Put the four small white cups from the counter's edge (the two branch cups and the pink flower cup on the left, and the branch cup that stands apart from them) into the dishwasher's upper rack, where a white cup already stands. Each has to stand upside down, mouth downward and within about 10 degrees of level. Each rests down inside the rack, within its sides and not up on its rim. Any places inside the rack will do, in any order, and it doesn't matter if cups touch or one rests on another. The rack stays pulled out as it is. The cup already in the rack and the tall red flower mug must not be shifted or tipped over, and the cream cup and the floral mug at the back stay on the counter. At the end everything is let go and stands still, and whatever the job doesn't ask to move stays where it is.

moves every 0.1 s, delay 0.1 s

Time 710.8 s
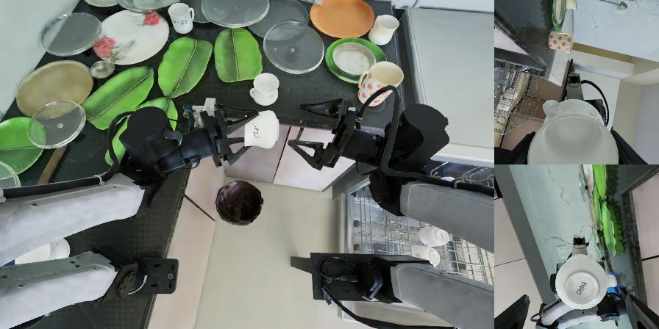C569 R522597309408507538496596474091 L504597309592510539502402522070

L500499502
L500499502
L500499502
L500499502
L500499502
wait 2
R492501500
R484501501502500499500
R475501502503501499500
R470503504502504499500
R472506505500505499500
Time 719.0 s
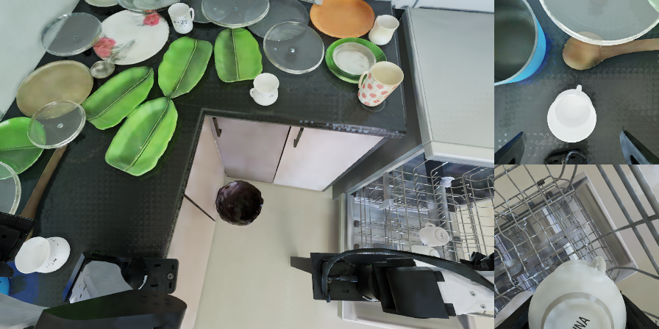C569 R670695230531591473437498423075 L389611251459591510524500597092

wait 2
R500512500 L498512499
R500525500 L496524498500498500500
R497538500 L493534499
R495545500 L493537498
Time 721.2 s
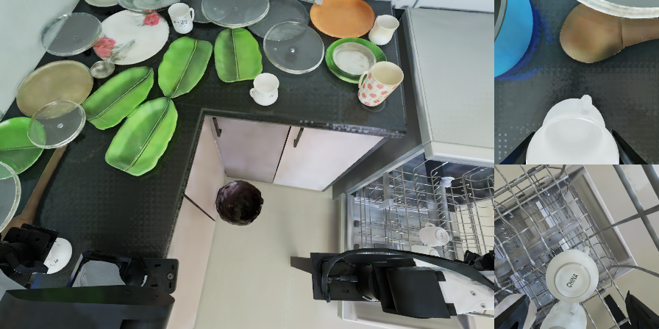C569 R667697230526593474436496423091 L389627250465593508522500598070

R433442545517487512500 L493424501502500507495
R435448553520485512500 L494414501502500508495
R441453561523484509500 L483429526510503510506
R442456566526484507500 L473450551517506511500
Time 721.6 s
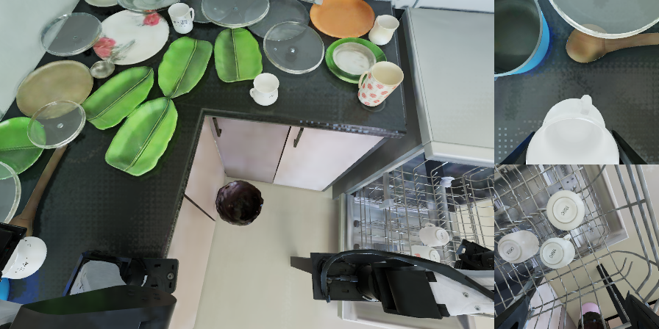C569 R646679240514598489444499417091 L389606250463592508522500597070

R441461571528484507500 L477475574523508507500
R438464573530485509500 L485487585527509502500
R436466574531486510500 L499491589530509498500
R433465573532486511500 L511495589530509494500
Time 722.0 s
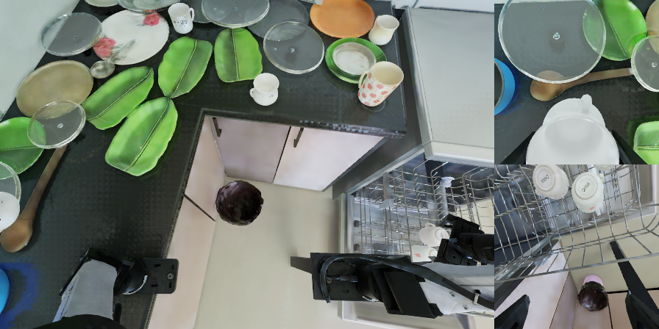C569 R629667260508599514458516411091 L379598272454583531535485592070

R429464571533486513500 L527502586528511488500
R426462568533486515500 L537505582526512484500
R425459566533484516500 L548504577524513482500
R425456565533483516500 L556503573523514481500
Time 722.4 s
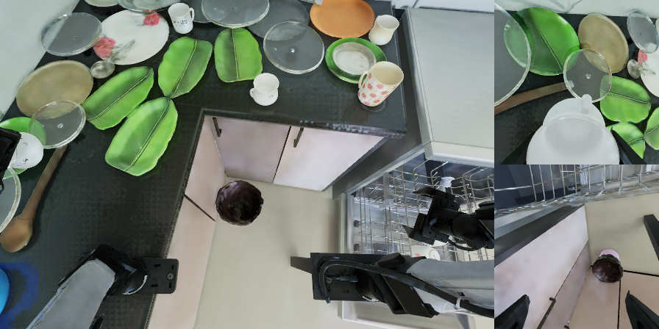C569 R609658281493591542470538413091 L384597301464572560547458578070

R427453563534482515500 L566503565521516478500
R425450559533480515500 L571503559518517476500
R421447550530478517500 L578503549515518475500
R418446543528476517500 L583502543514519474500
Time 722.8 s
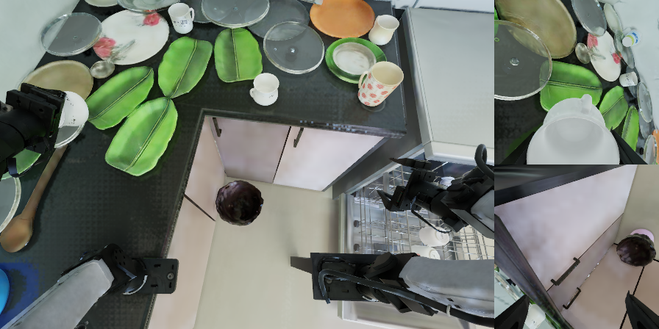C569 R591645302476571566484564425091 L403598324488559580551435556070

R416444533525475518500 L588502532511520473500
R413445523522473519500 L590503524508521473500
R412445510520471519500 L593502513505522473500
R412445501518470519500 L594501505504523473500
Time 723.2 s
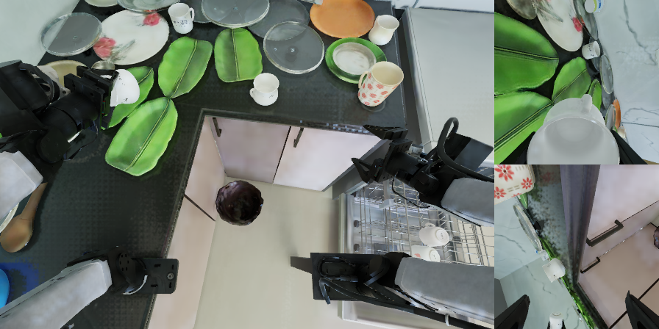C569 R568628317452546574496583445091 L430598337518545587545417534070

R412446488515468518500 L594500494502524473500
R414447480513467517500 L593502486499525474500
R420450470511468516500 L591502476496526475500
R427454464509468514500 L588501469494527475500
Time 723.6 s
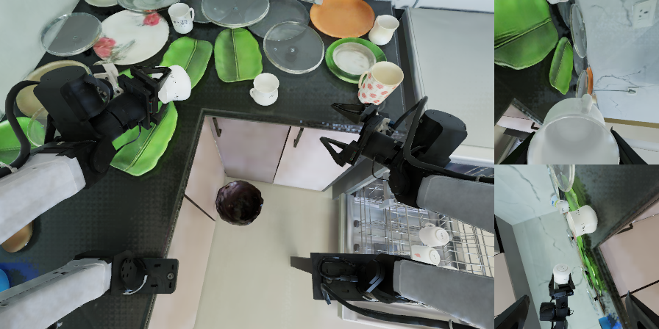C569 R542609320425522563499594466091 L460598337549531582531406517070

R443466463505474511500 L584500459492528476500
R457475466503478508500 L581500452491529478500
R475486474500486505500 L573500446489529480500
R485494479499490503500 L565501444488528482500
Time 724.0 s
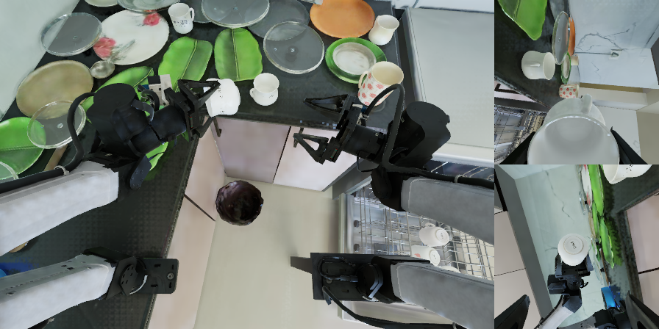C569 R525598314411509545496597475091 L487597326575518563513402512070

R491496483500493502500 L548501452489523487500
R492496484501494501500 L535501461490518490500
R492498484500494501500 L520500475493511494500
R492498485501494501500 L511499485495507496500
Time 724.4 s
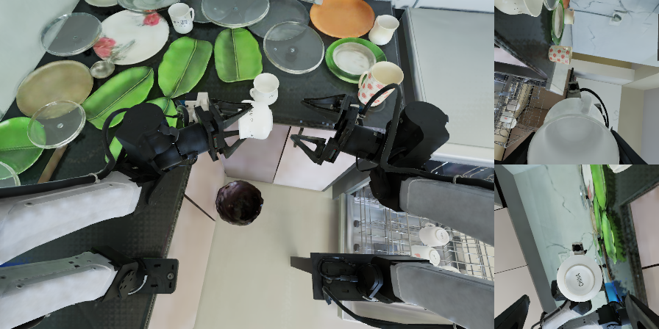C569 R524597312410507543495596474091 L501597313589511545503402518070

R494499488500495501500 L506499491497505498500
R497500492500497500500 L505499493498504498500
R498499495 L505499493499504499500
R499500498 L505499493499504499500
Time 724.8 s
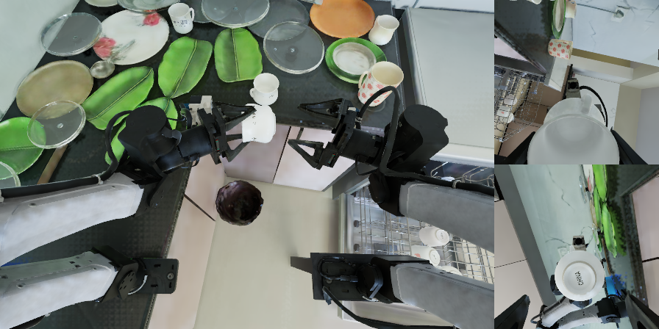C569 R522597309408506539496596474091 L503597312590511543502402521070

L504499494500504499500
R500502501 L502499496
R500502501 L501500497
R500502501
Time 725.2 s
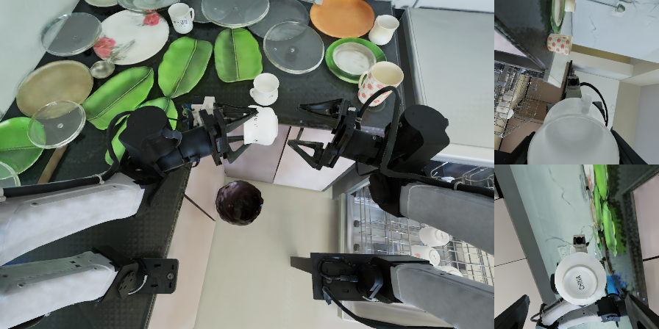C569 R522596309408506538496596474091 L503597310591510540501402521070

hold
hold
hold
R493501502500499500500
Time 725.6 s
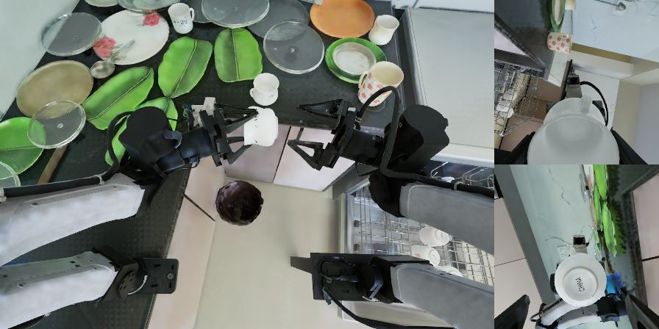C569 R522597309408507538496597474091 L504597310591510539501402521070

R486501503501498499500
R475501505502499499500
R469498508504501498500
R471497510504504498500
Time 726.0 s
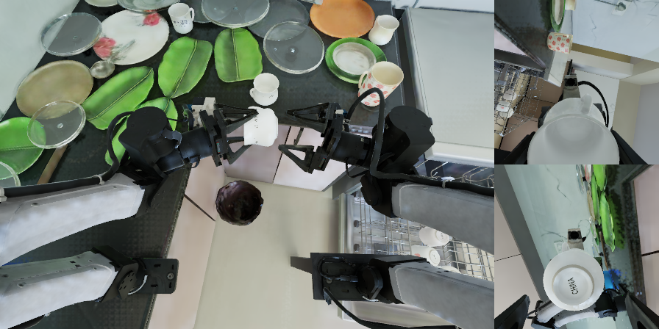C569 R515598306406508533499596474091 L504597310591510539501402521070

R476494513505507498500
R483492515505507499500
R488493514505506499500 L501497501
R495492514504506500500 L501497501
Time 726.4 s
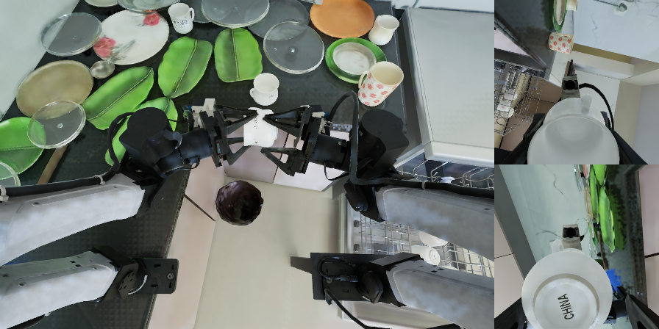C569 R507599306406509533501597475091 L503598310591510539502402522070

R498492513504505500500 L501497501
R499492512503504501500 L500497501
R499491511503503501500 L500497502
R499492510503502501500 L500497502
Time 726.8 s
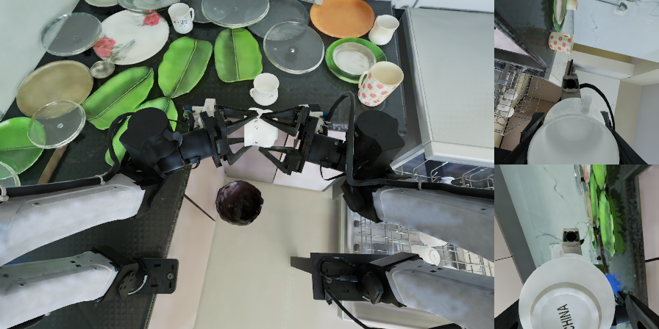C569 R506599306407510536501597476091 L504598309591510539502402522070

R499491510503502501500 L500497502
R500492508502502501500 L500497502
R500495505 L500497502
R500497503 L500497502
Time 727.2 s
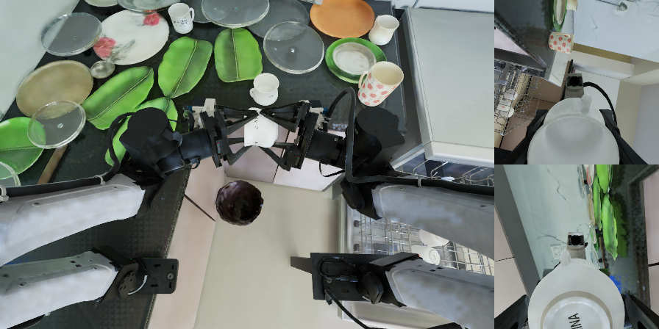C569 R506598308408509537500598478091 L504598309591510539502402522070

R500498502 L500497502
L500497502
L500497501
L500498501
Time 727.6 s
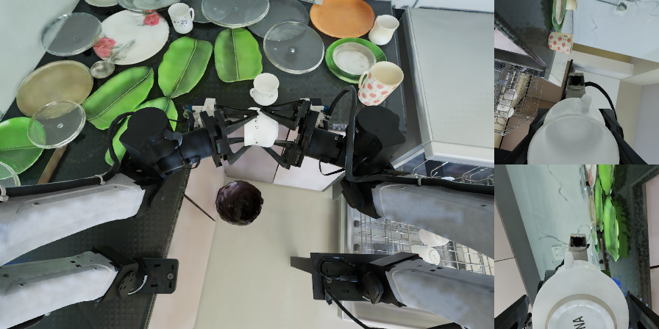C569 R506597309408508538500598479091 L504597310591510539502402522070

hold
hold
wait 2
R500500500500500500495
R500500500500500500495
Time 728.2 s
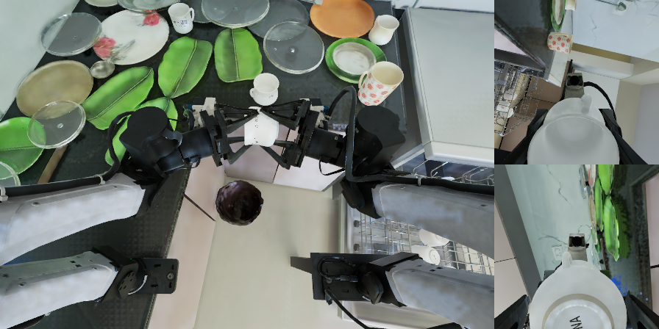C569 R506597309408508538500598478090 L504597310591510539501402521070

R500500500500500500491
R500500500500500500491
R500500500500500500491
R500500500500500500491
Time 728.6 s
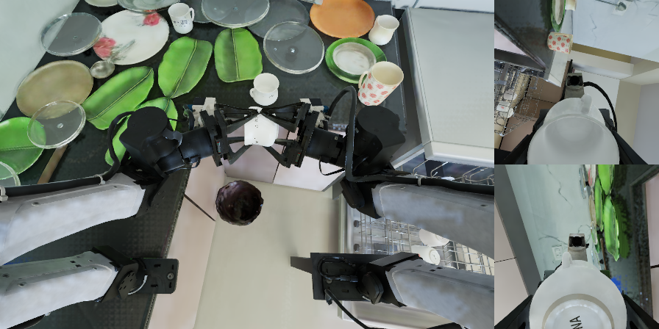C569 R506597309408508538500598478078 L504597310591510539501402521070

R500500500500500500491
R500500500500500500491
R500500500500500500495
R500500500500500500495
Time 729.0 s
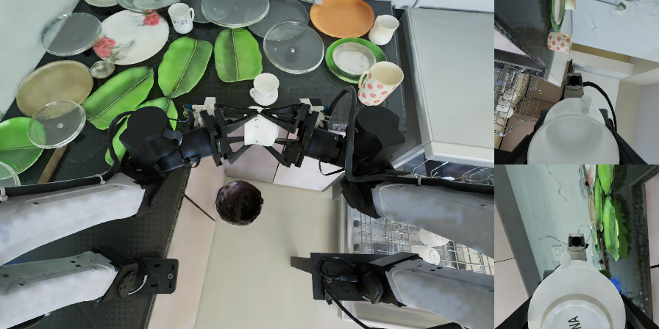C569 R506597309408508538500598478075 L504597310591510539501402521070

R500500500500500500495 L499500500500500500523
R500500500500500500506 L499500500500500500523
R510503503500501499500 L492500498500500500512
R521506506499503498500 L485500497
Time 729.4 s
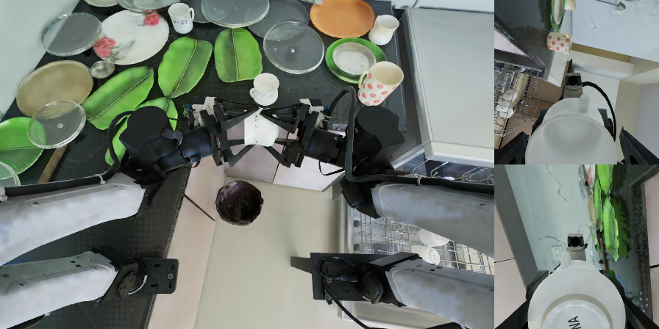C569 R506598309408509538500597478075 L504597310591509539501402521091

R540517512497508495500 L470501495
R556527516496512492500 L458505493498501502500
R567536514494516490500 L469503510502499508500
R570539508494516489500 L488506525504500514500
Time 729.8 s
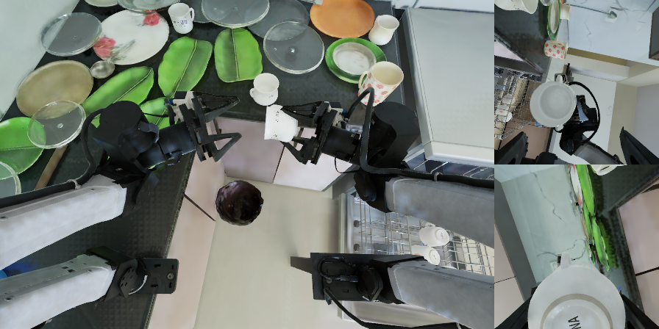C569 R520605316415518549501595468075 L494594312590510543501402520092

R570543497492515489500 L504502542509500518500
R570546490491515489500 L509498553514499521500
R568546480490515490500 L511505555513498525500
R566546474488515490500 L511509554514498527500
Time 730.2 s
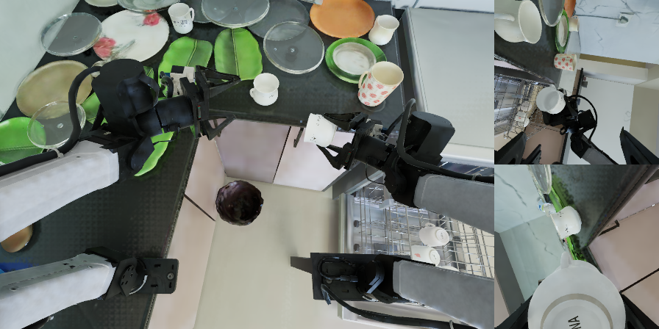C569 R546619318432536564501588452075 L494592325587523544518403516092

R566544468487516490500 L514510550515500529500
R568542468488516489500 L517512546515502531500
R571537469489516487500 L517515541514504533500
R573533471489515486500 L516517539514506534500
